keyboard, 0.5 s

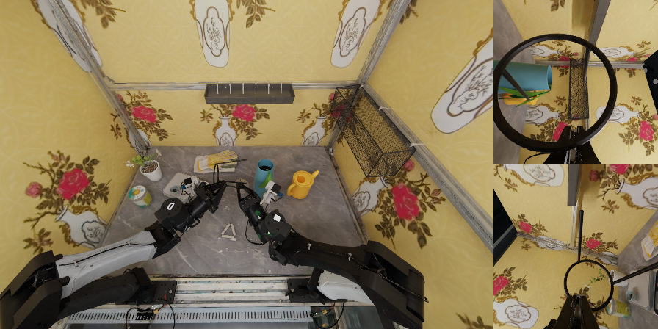R -28 518 333, -50 -17 85, 7 97 23, 5. L -88 521 344, 67 -5 74, -7 -100 -1, 5. Camera 800, -1 77 64, 100 1 0

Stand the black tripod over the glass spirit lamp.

R> z29 L> x5
